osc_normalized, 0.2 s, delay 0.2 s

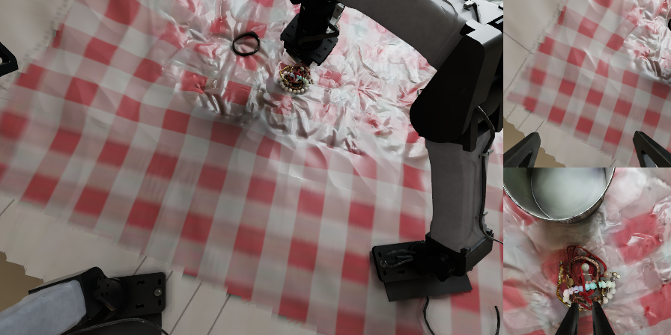R 465 -124 71, 21 -14 -97, -69 -72 -5, 15. L 277 351 309, 48 1 -88, 0 -100 -1, 92. Camera 48 73 547, 32 -9 -94, -11 -99 6

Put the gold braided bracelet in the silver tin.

[0.000, 0.000, 0.000, 0.000, 0.000, 0.000, 0.69, 0.000, 0.000, 0.000, 0.000, 0.000, 0.000, -1.00]
